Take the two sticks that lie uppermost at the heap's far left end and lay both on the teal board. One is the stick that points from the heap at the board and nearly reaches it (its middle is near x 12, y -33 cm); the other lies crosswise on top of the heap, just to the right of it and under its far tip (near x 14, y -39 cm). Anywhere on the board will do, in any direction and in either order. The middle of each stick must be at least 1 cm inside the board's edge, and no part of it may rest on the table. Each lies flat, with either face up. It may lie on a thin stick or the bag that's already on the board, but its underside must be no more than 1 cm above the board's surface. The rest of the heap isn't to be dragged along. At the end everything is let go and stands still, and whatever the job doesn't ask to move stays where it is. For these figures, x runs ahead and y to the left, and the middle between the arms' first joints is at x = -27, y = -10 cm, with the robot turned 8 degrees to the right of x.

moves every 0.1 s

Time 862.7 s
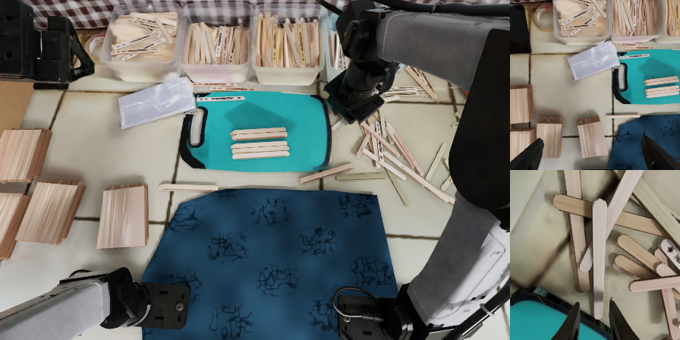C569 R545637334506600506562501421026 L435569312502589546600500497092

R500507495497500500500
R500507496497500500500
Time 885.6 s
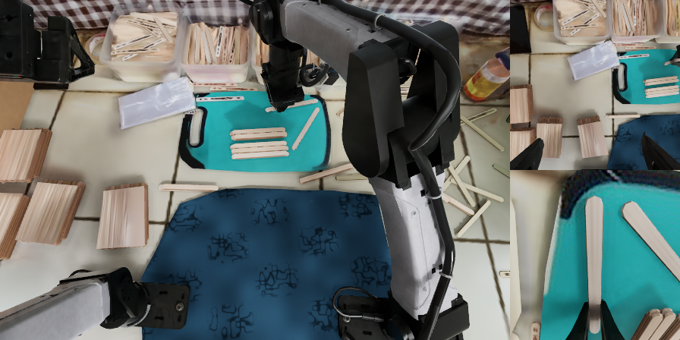C569 R510638342501600497520497402010 L435569312502589546600500497092

hold
hold
hold
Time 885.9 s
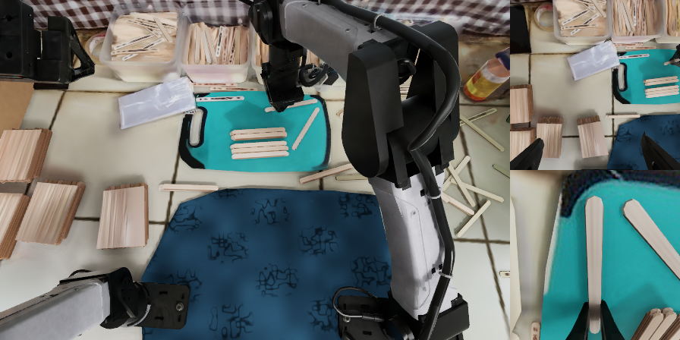C569 R510638342501600497520496402010 L435569312502589546600500497092

R501500500500500500514
R501500500500500500514
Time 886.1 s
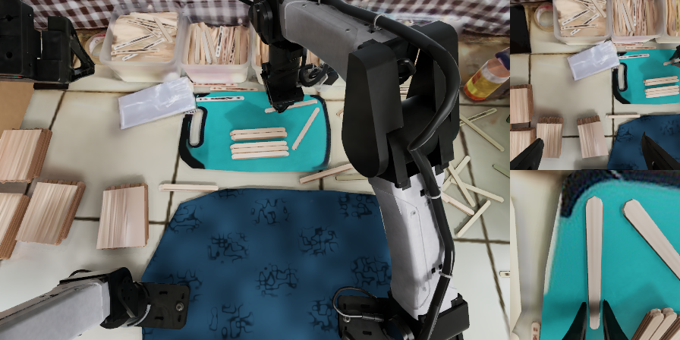C569 R510638342501600497520496402018 L435569312502589546600500497092

R501500500500500500508
hold
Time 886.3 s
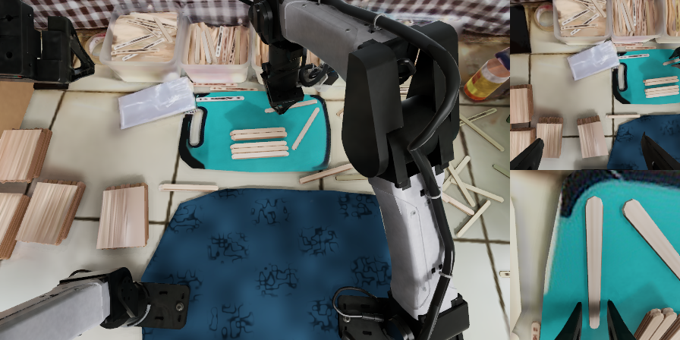C569 R510638342501600497520496402022 L435569312502589546600500497092

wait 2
R501497500
R500494501501500501500
R499488502503500501500
R499481504505500502500
R501467503505500502523
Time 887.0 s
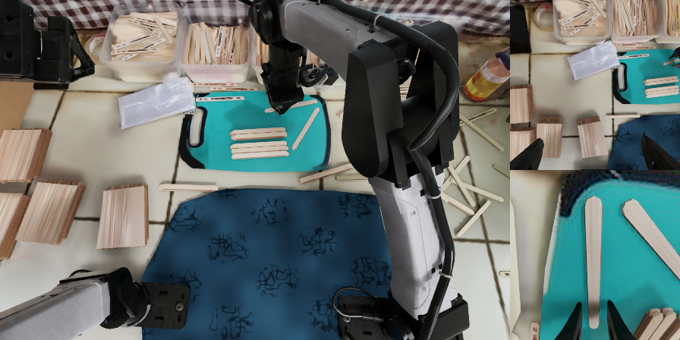C569 R510638342501600496520496402028 L435569312502589546600500497092

R504453501504500501523
R510437498505500502535
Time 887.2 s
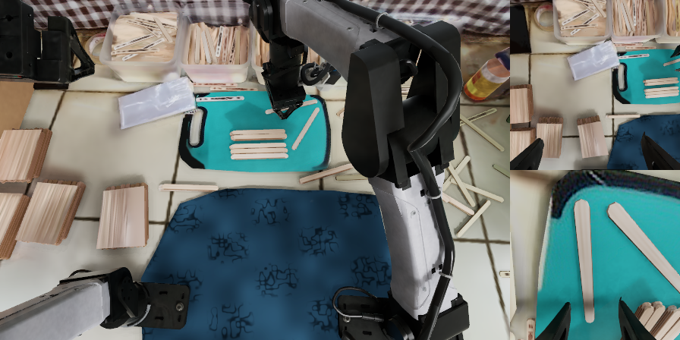C569 R510636340502600493520493402044 L435569312502589546600500497092

R514427497508500503524
R516434495508500503534
